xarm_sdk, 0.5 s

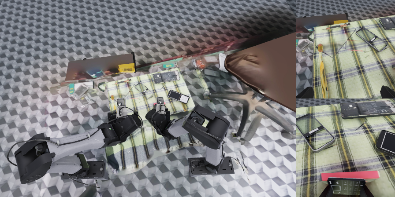R 313 -74 27, 85 1 -53, 2 -100 0, 38. L 255 103 132, 84 0 -55, 0 -100 0, 91. Camera -103 -17 950, 46 0 -89, -3 -100 -2
right.set_servo_cartesian([313.0, -73.7, 27.3, -179.9, -58.2, 0.8])
right.set_gripper_position(354)
left.set_servo_cartesian([254.9, 103.1, 131.5, 179.8, -56.7, 0.0])
left.set_gripper_position(840)

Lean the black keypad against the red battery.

right.set_servo_cartesian([311.1, -76.5, 24.1, -180.1, -57.9, 1.3])
right.set_gripper_position(559)
left.set_servo_cartesian([254.9, 103.1, 131.5, 179.9, -56.6, -0.1])
left.set_gripper_position(842)
